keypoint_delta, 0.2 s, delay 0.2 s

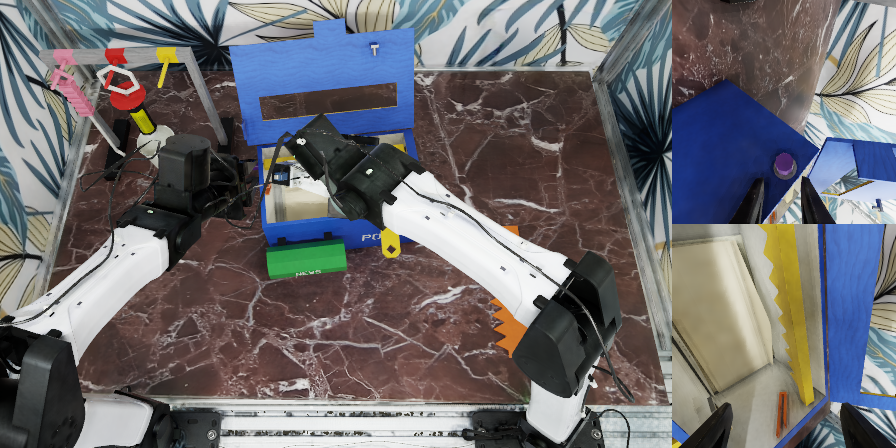R 14 673 380, 1 80 61, 9 -60 79, 79. L -158 713 407, 37 62 70, -4 -74 67, 29. Camera 867, -2 92 40, 100 2 0

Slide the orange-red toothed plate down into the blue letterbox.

R604494456443506433568564436 L486446483592505429552516406
